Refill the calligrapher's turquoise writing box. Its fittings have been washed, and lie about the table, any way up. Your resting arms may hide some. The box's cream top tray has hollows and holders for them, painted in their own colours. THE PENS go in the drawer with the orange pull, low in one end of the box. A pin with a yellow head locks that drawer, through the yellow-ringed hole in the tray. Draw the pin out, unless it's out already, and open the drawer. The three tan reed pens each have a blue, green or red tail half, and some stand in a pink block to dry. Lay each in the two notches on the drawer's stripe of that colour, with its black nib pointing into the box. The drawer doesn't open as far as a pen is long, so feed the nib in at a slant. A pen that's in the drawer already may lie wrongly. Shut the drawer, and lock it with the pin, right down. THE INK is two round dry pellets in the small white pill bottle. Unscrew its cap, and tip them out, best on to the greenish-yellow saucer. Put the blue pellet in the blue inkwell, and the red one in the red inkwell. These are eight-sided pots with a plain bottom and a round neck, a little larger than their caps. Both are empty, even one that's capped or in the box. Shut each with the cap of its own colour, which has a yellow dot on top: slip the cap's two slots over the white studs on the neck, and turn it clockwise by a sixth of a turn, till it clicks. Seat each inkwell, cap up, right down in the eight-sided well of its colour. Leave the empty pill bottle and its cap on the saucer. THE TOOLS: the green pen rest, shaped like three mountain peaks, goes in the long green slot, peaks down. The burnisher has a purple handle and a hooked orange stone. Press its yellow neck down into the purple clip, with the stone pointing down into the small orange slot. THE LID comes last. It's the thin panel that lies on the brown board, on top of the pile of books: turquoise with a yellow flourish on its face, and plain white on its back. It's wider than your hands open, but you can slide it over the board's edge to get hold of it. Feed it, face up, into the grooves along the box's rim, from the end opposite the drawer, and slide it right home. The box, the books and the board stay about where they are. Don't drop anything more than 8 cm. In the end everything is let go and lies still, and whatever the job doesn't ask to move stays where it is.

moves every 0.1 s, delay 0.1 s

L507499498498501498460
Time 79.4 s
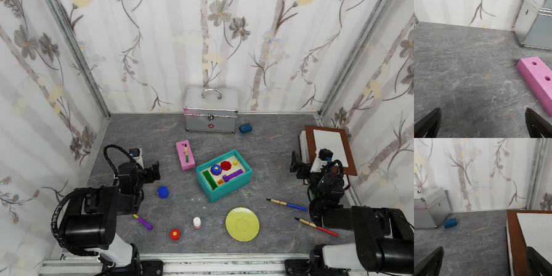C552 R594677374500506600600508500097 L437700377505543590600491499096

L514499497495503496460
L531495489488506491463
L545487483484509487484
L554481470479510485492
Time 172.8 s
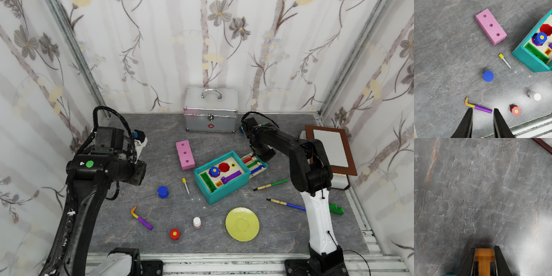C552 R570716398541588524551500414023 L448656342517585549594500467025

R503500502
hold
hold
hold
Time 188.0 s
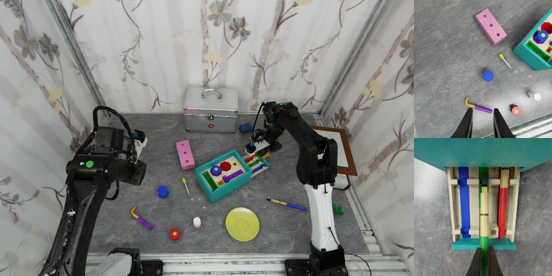C552 R559705390481597489449499586009 L448656342517585549594500467025

hold
R496500497
R492500495
R488500493
R486500493
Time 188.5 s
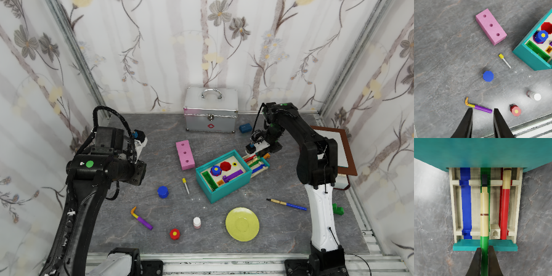C552 R559706389481597489449500586009 L448656342517585549594500467025

R484502494
R484504495499501502491
R486506496498501504491
R488507496497501504491
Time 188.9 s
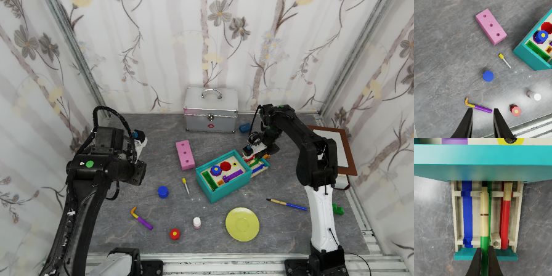C552 R555706387479597488449499586009 L448656342517585549594500467025

R488509494496501504491
R487510494496501505491
R486511493496501505491
R484511492495501505491
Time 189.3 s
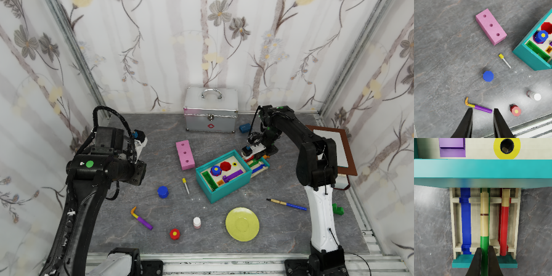C552 R554708386475596487449499586009 L448656342517585549594500467025

R483509492495500506491
R482508491495500506491
R478509489494500508491
R477510488494500509491
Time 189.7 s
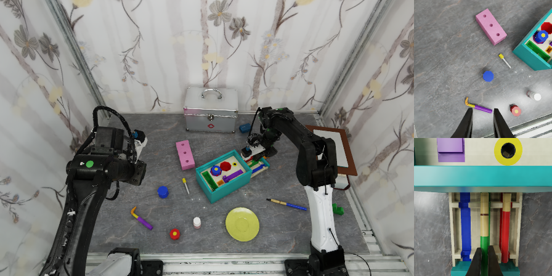C552 R552709385472595485449499586009 L448656342517585549594500467025

R478508488494500508491
R482506493494500508491
R488505498495501508491
R489507499494501510491
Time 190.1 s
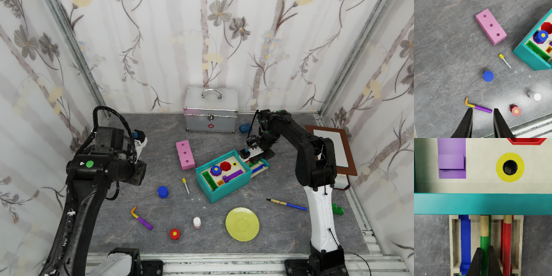C552 R550710384470594484449499586009 L448656342517585549594500467025

R489509499493501512491
R487510497492500513491
R488511496492500512491
R489509496493499509491
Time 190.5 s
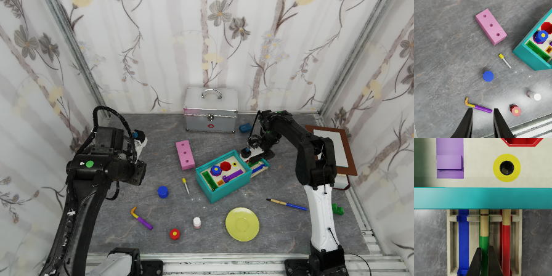C552 R550711384463591481450497586009 L448656342517585549594500467025

R491508496494499506491
R492507496494500504491
R492507496494500504491
R492507496494500504491
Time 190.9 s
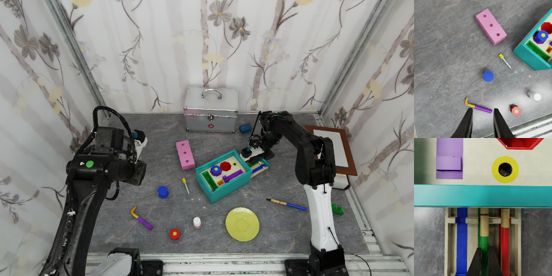C552 R549712384460590480449497586009 L448656342517585549594500467025

R492507495494500504491
R494506495495500503491
R497505496497500501491
R500504498
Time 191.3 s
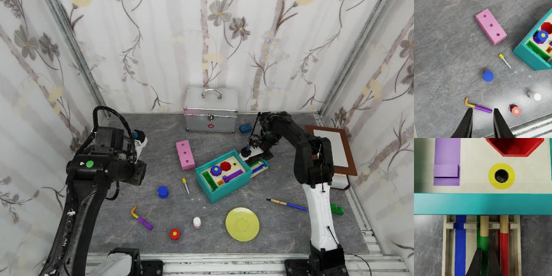C552 R547713383456587477450498586009 L448656342517585549594500467025

R502503499
R503503500
R503503500
R502503500
R502503500
R502502500
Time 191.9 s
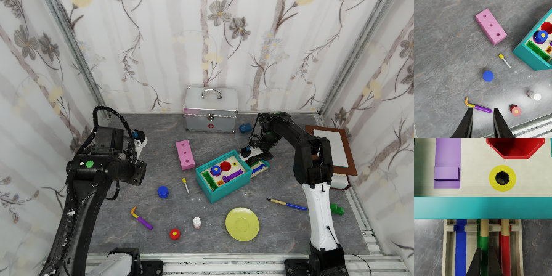C552 R547713383456587476450499586009 L448656342517585549594500467025

R502502500
R502502500
hold
hold
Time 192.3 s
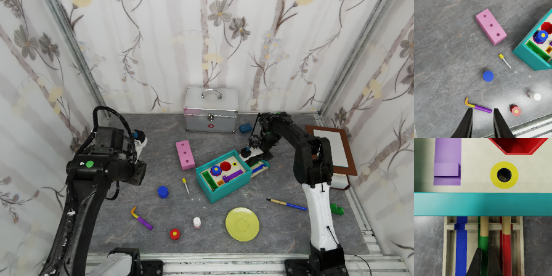C552 R548713383458587476450499586009 L448656342517585549594500467025

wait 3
R499499500
R499498500
R499498500500500501521
R500498500500500501521
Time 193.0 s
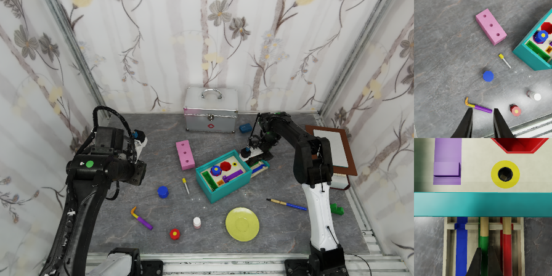C552 R548713383458588476449499586012 L448656342517585549594500467025

R500498500500500501518
hold
hold
hold
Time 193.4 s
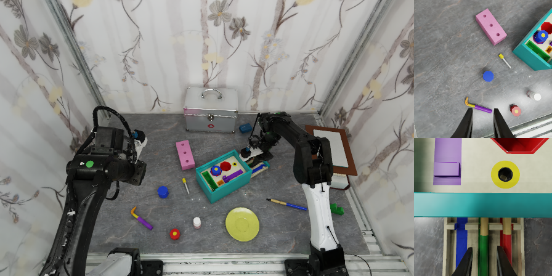C552 R548713383458588476449499586029 L448656342517585549594500467025

hold
R501497501
R503495502
R507487504500501501500
R511479506
R524469504500505500508
R536464499498509500508
R552462484497517500505
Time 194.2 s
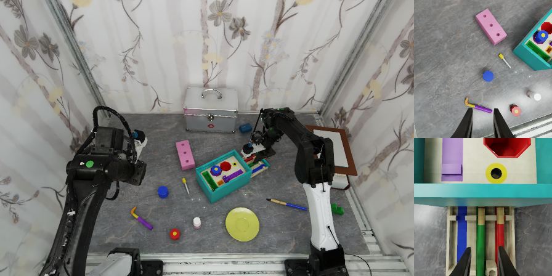C552 R552708385457588477452500588036 L448656342517585549594500467025

R562453473499523500500
R565452456502528500500
R561457453506531500500
R552475444506532500500
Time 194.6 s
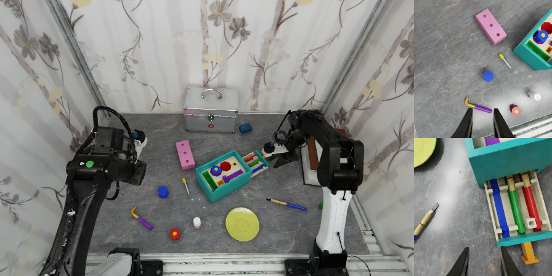C552 R574697370453587484477506597037 L448656342517585549594500467025

R544489441506533500500
R532506441506532500500
R524515444506531500500
R515524461507524500500
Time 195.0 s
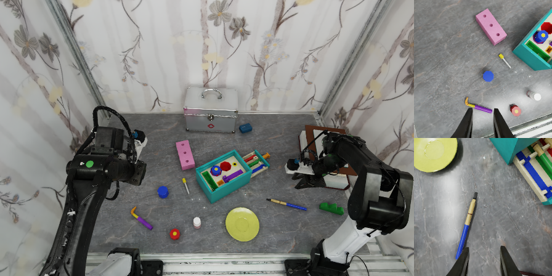C552 R587699342451587500514507599037 L448656342517585549594500467025

R510528476507519500500
R506524494508512499500
R504517503508508499500
R504506510508505499500
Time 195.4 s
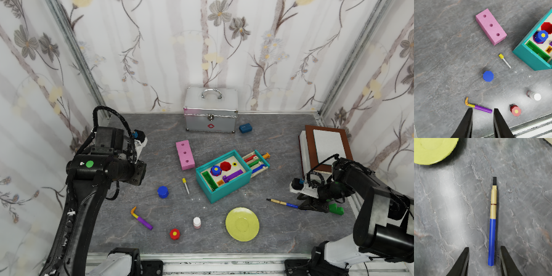C552 R588708334452588506525507597037 L448656342517585549594500467025

R504499512508504499500
R503496510506503499500
R502496507505502500500
R501496505504502500500
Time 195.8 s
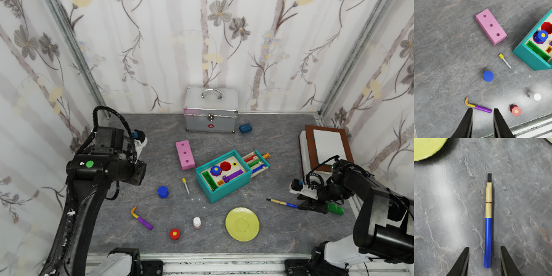C552 R588708336453588509526504597037 L448656342517585549594500467025

R501496505504502500500
R501496504503502500500
R500498503
hold
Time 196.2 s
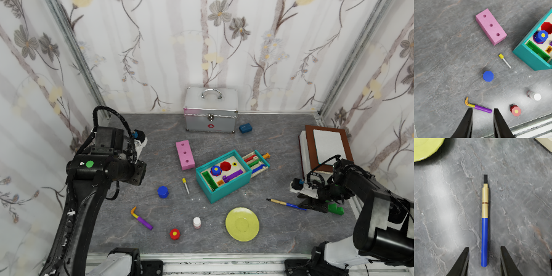C552 R589707337453588513527501596037 L448656342517585549594500467025

hold
hold
hold
R494511501
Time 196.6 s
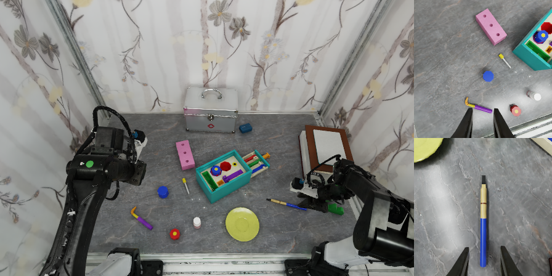C552 R589707337453587513528501596037 L448656342517585549594500467025

R489523503501500500500
R487527503
R487526506
R493519509
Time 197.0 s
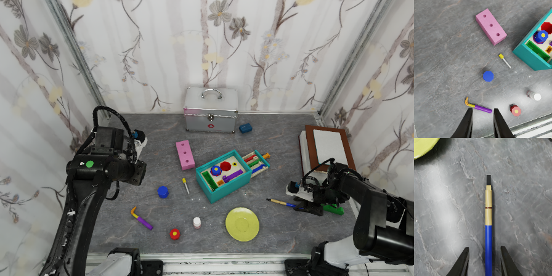C552 R585714336453587512528502596037 L448656342517585549594500467025

R496514510
R498509507
R498506505
R498504502
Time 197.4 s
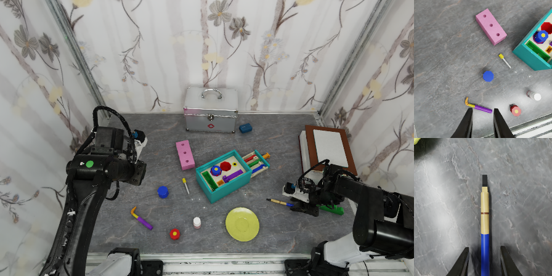C552 R584717338454587515529499596037 L448656342517585549594500467025

R498503501
R497503500
R497503499
R498503499
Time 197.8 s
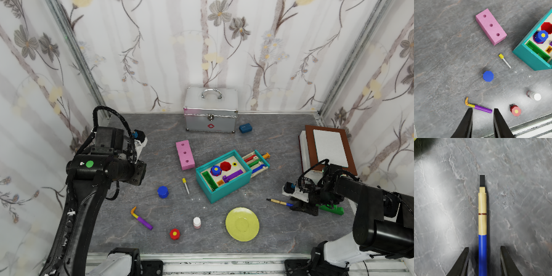C552 R584717338453587515529499596037 L448656342517585549594500467025

hold
hold
R500500500499500501463
R500500500499500501463
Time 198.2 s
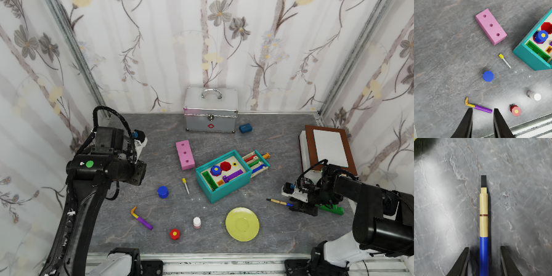C552 R584717338453587514529500596017 L448656342517585549594500467025

R500500500499500500483
R500499500500500500491
R500499500500500500491
R500499500500500500491
R500499500
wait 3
R501496501
R501493501
R501483504500499499491
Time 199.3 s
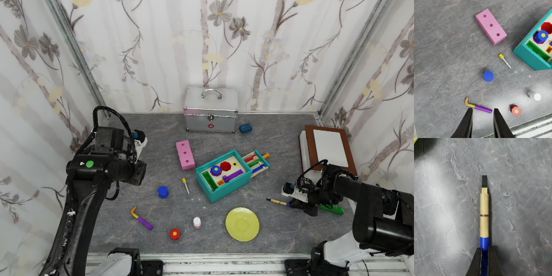C552 R584717338453587513529501596009 L448656342517585549594500467025

R501474508502498499491
R501460521505493496491
R500451530507488493491
R495446545510479489491
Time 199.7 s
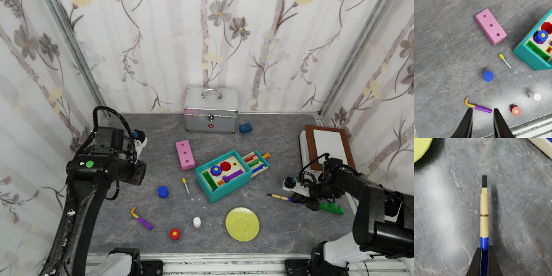C552 R583707345453587515524497597009 L448656342517585549594500467025

R492447552511474485491
R483455556511470483491
R478461557511468481491
R471466554512467480491
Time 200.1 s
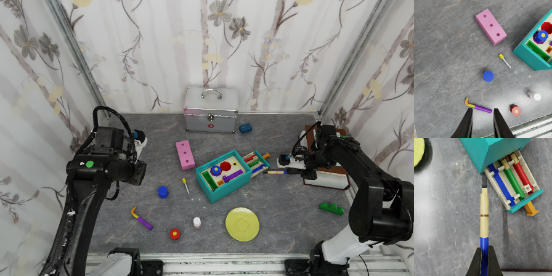C552 R576689366459590517493479597009 L448656342517585549594500467025

R468468552514467479491
R471483539509472481491
R477496529505477483491
R491519515495485485491
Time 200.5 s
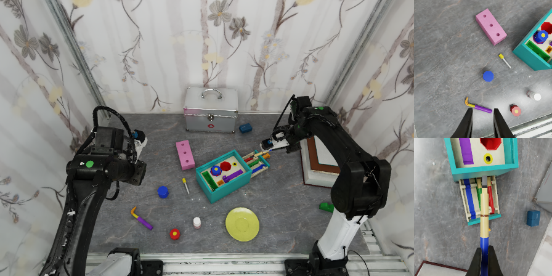C552 R562679382467593518460469586009 L448656342517585549594500467025

R500534506489491487491
R507544500485495488491
R509547498483498489491
R508541498485498491491
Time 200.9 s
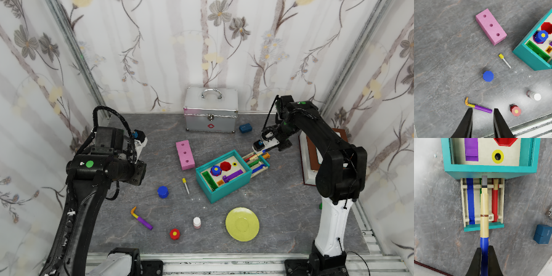C552 R561693384475597500451488586009 L448656342517585549594500467025

R507534498487498492491
R506523497491498493491
R505515497494498494491
R505508498497499495491
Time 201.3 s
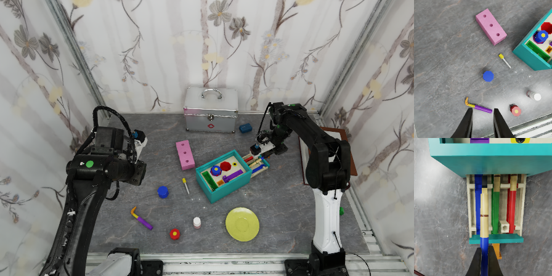C552 R561701384478597490450498587009 L448656342517585549594500467025

R505504499498499496491
R505503500499499496491
R505503500499499496491
R505504499499499496491
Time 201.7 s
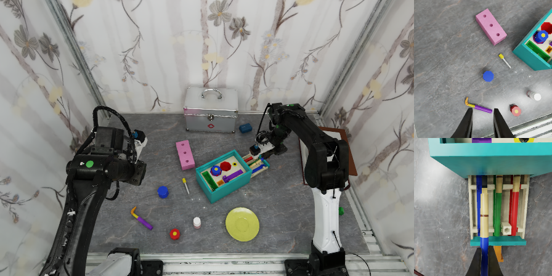C552 R561701384478597489450499587009 L448656342517585549594500467025

R505504499499499496491
R505504500500499496491
R503502500
hold
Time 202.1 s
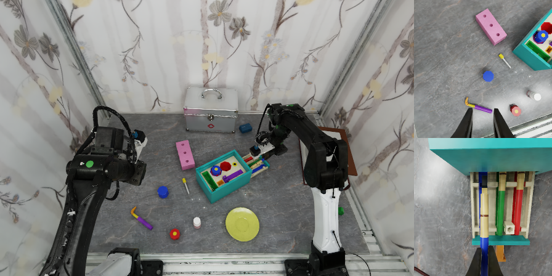C552 R563702383482598488450501587009 L448656342517585549594500467025

hold
hold
hold
hold
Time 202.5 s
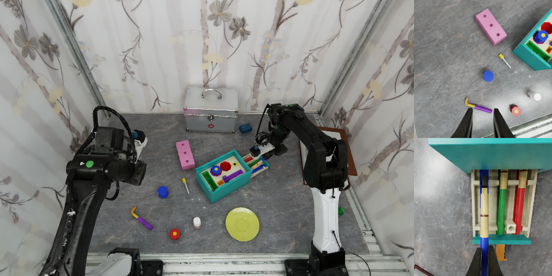C552 R563702383482598488449501586009 L448656342517585549594500467025

R500503500500500502491
R501506501
R501509500501500503491
R501512499500500504491
R496511497500500504491
R489505497502500504491
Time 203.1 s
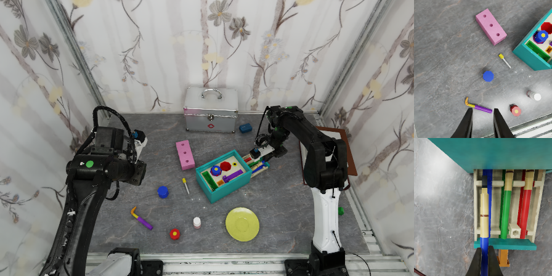C552 R563705382482598487448502585009 L448656342517585549594500467025

R485503496502501504491
R484501495502501504491
R484498496502502504491
R487498497501502505491
